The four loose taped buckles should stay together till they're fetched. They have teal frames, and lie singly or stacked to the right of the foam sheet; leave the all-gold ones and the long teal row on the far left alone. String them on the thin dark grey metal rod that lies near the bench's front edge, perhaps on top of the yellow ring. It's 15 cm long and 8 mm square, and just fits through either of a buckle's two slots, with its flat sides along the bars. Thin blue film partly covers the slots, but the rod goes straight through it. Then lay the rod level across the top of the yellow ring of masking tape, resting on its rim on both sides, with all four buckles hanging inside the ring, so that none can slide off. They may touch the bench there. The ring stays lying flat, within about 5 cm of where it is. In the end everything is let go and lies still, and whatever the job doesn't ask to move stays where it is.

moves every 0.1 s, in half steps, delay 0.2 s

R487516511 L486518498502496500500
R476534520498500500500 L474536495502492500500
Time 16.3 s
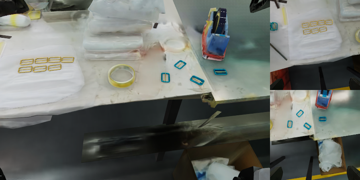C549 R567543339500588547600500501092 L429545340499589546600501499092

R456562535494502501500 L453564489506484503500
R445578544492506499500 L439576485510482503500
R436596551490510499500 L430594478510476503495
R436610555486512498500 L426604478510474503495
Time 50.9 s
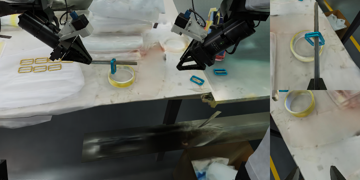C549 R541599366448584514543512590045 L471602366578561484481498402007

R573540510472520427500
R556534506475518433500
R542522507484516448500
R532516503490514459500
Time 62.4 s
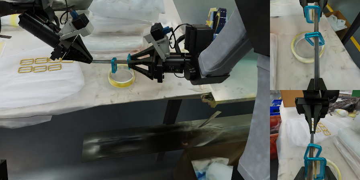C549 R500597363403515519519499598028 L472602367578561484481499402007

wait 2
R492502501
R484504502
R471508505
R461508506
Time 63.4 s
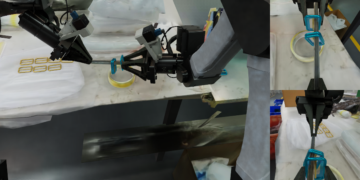C549 R493599364402514517516498599028 L471602366577561484481498402007

R487504507496506500490
R491500505
R493500505498504500519
R493500505500504500519
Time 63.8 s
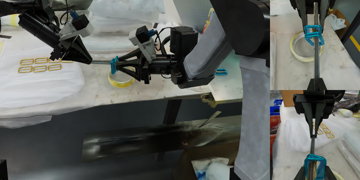C549 R491600364403515517517500599028 L471602366577561484481498402007

R496500504500504500516
R496500504
R496502502
hold
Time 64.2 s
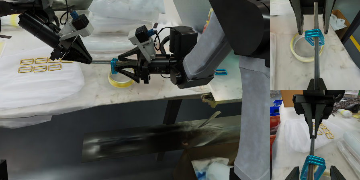C549 R491599364403515517517499598045 L471602366577561484481498402007

R523498496
R549496491
R588492485
R623480479
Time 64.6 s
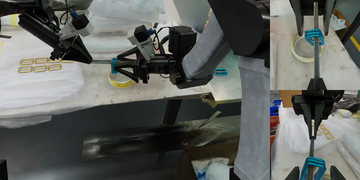C549 R491600365403516518519501598045 L472602367578561484481499402007

R637462483511492491500
R634452484520484480500
R628436510548476461500
R629436532566468445500
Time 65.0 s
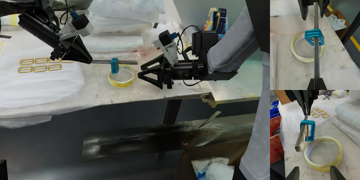C549 R513606360405528515524531592045 L472602367578561484481499402007

R647456540562466428500
R662486548555464415500
R664522546540466412500
R659538537522470412500
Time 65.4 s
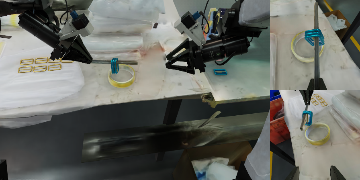C549 R533595366415552510518511598045 L472602367578561484481499402007

R655538533509476413500
R655536533501480414500
R646536528495484413500
R636538523491486415500
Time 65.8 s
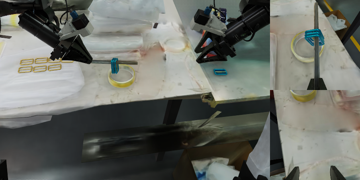C549 R556599373445583506508497600045 L472602367578561484481499402007

R610536510490488423500
R586532503490490428500
R557524498492492445500
R532516499495494457500
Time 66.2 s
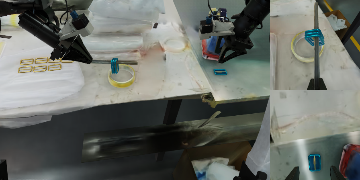C549 R573605377482598501502500600045 L472602367578561484481499402007

R521510496495496475500
R513508489493500487500
R509508489495500493500
R505506490
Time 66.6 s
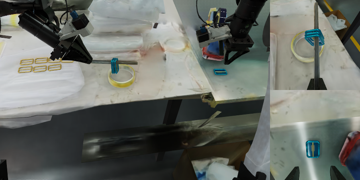C549 R576606378499600500498500600045 L472602367578561484481499402007

R501508490
R499508490
R499506490
R499506492
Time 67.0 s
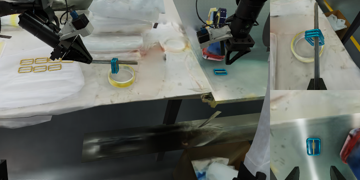C549 R577606378501600499499501600045 L472602367578561484481499402007

R498504496
R498502496
hold
hold
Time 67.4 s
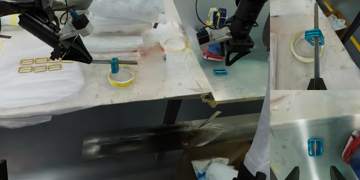C549 R577607377500600498499502600045 L472602367578561484481499402007

hold
hold
R502518504
R504534504
R504540504
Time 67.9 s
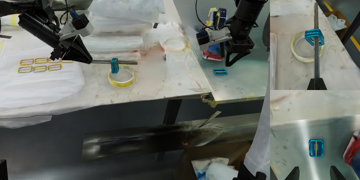C549 R577607377500600498499502600045 L472602367578561484481499402007

R504542500
R504536500
R504530500
R504526500
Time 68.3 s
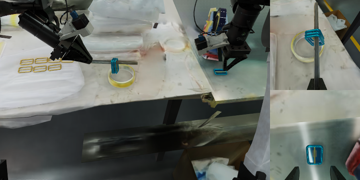C549 R577613378500600498499502600045 L472602367578561484481499402007

R504524500
R504524500
R504524498
R504524498
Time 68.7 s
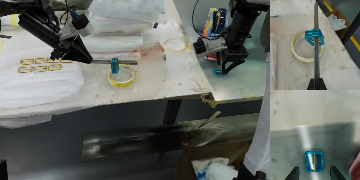C549 R577616378500600498499502600045 L472602367578561484481499402007

R504518498
R504512500
R504508500
R504506502
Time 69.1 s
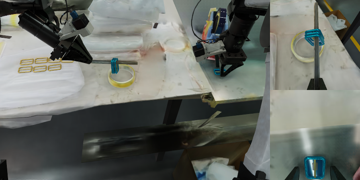C549 R577619377500600498499502600045 L472602367578561484481499402007

R504506502
R504506502
R504504502
R504504502
R504504502
R504504502
R504504502
R504504502
R502504502
R502504502
R502504502
hold
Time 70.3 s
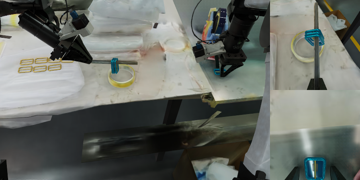C549 R577619377500600498498502600045 L472602367578561484481499402007

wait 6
R500502502500500500460
R500504502500500500460
R499502494498500502473
R499502494498500502473
R498502496498500502473
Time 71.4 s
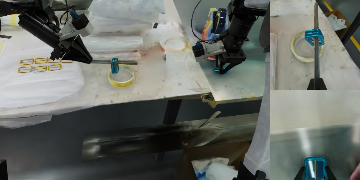C549 R577619379501600500498500600028 L472602367578561484481499402007

R498488496
R498472496
R494460495502504514490
R490448503511510527490
R477438508521516549490
R467428508530520562490
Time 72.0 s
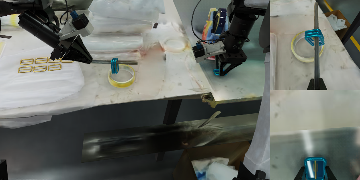C549 R576619376496600495499505600028 L472602367578561484481499402007

R442418500532522572490
R418412493534522576490
R394404491538524579490
R381400487538526579490
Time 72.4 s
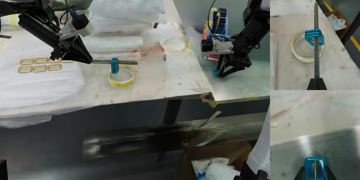C549 R572617373466594503510500599028 L472602367578561484481499402007

R364396477533528582490
R354396470531528584490
R343398463527526585490
R330398455521522587490
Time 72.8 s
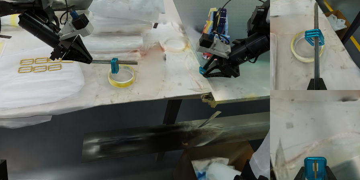C549 R556612369439575526526488596028 L472602367578561484481499402007

R327404447512520592490
R334412436502518595490
R359434430480512590490
R382458437465508581490
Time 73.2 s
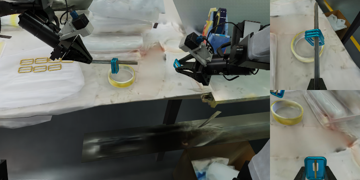C549 R534603368424542549539470587028 L472602367578561484481499402007

R412486456456504558490
R439508473452504535490
R470492495472508517490
R488480503489508509490
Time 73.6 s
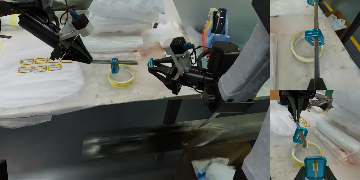C549 R513599359414516548548492588028 L472602367578561484481499402007

R498480502497506506490
R498478498
R496478498
R496478498
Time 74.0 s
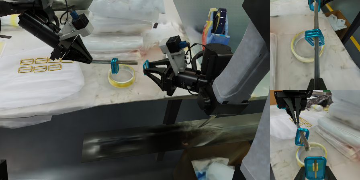C549 R512599360415516550551498586028 L472602367578561484481499402007

R496478498
R498478498
R498480500
R498484502
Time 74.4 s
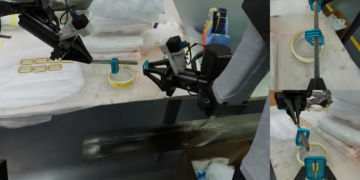C549 R512599359415516550551500586028 L472602367578561484481499402007

R500494500
hold
hold
hold
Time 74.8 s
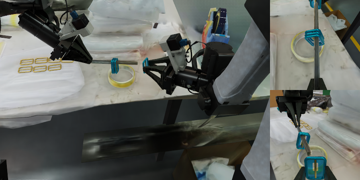C549 R512597359415515551551498586027 L472602367578561484481499402007

R494496501
R488494503
R481492506
R481492508502500500490
R483494512
R482496514
R484496518
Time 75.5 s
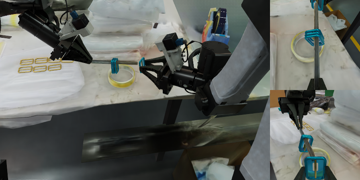C549 R509596359414515550550498587027 L472602367578561484481499402007

R487496523
R491498525
R493502525
R494506521498494502490
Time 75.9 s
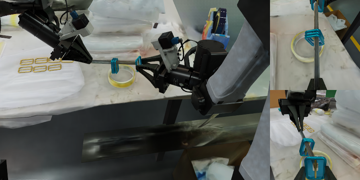C549 R506595360415514550550496586027 L472602367578561484481499402007

R492510519496484502490
R491516513492472501490
R491516505492462501490
R490512499494456501490 L504500498
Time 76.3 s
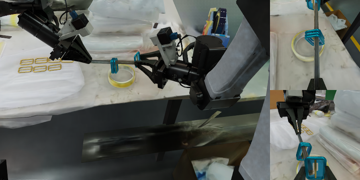C549 R505594362413513547547497588027 L471602367578561485482498402007

R490510497498454502490 L506498499
R486508497502460502490 L506498499
R484508496504466502490 L506498499
R484510496504476502490 L504500498
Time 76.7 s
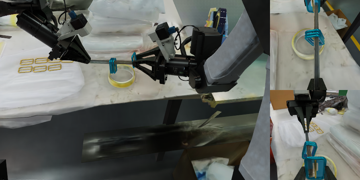C549 R503595363406516529530503595027 L470602367577562485482498402007

R482512498504484502490
R490514501502490502490
R492514501500492502490
R494510501500494502490
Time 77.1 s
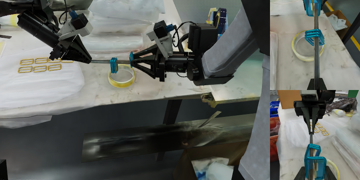C549 R502595363403515522522502598027 L471602367578561485482499402007

R494510501500494502490
R494512501498494502490
R494512499498494502490
R496510500
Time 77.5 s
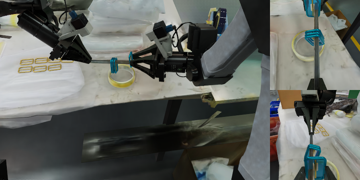C549 R501595363403514521521501598027 L471602367578561485482499402007

R498504500
hold
hold
hold
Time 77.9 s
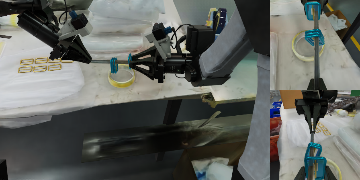C549 R501597363403514519519502598027 L471602367578561485482499402007

hold
hold
R490504503
R477506506
R461512508
